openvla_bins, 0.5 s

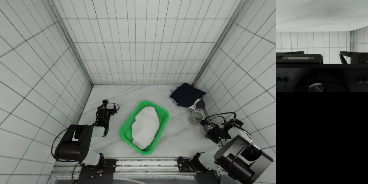R 521 317 729, -3 42 91, -75 58 -30, 35. L -243 108 816, -9 -58 81, -100 5 -7, 92. Camera 800, 0 -65 -76

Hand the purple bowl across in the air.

129 128 127 127 129 128 0 128 128 128 128 128 128 255
